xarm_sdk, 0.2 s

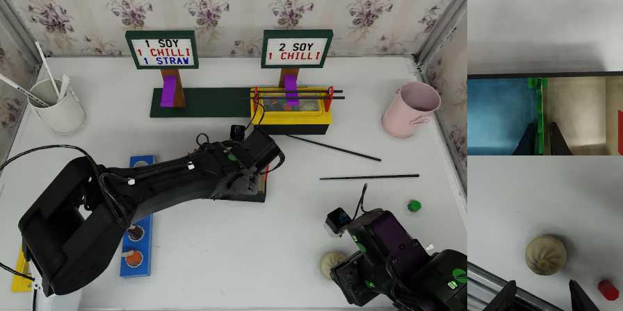R 121 -224 71, 25 15 -96, 49 -87 -1, 52. L 336 -11 18, 40 -4 -91, -9 -100 1, 14. Camera 8 -9 717, 49 0 -87, 0 -100 0
right.set_servo_cartesian([121.1, -224.2, 70.6, -179.6, -16.9, 29.5])
right.set_gripper_position(528)
left.set_servo_cartesian([336.2, -10.6, 18.5, 179.6, -23.9, -4.9])
left.set_gripper_position(143)

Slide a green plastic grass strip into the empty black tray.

right.set_servo_cartesian([121.2, -223.9, 70.8, -179.6, -16.9, 29.5])
right.set_gripper_position(540)
left.set_servo_cartesian([339.8, -10.2, 39.5, 179.6, -24.1, -4.8])
left.set_gripper_position(140)
